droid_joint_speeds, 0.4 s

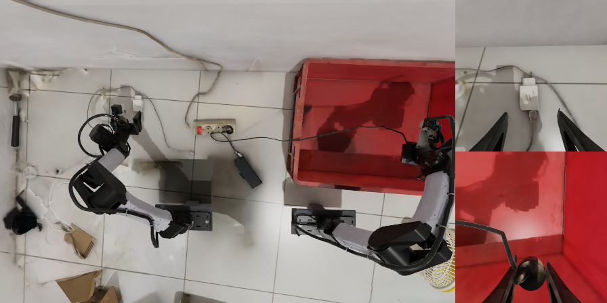R joints -44 108 71 -41 -2 -35, 280 -522 207, 18 -12 -98, -16 -98 10, 35. L joints 42 137 63 22 33 34, 413 507 81, 75 -6 -66, -7 -100 1, 62. Camera 349 -30 1201, -8 12 -99, 0 -99 -12

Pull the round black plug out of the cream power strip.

[-0.02, 0.30, -0.10, 0.30, -0.02, 0.05, 1.00, 0.00, 0.00, 0.00, 0.01, 0.01, 0.00, 0.33]
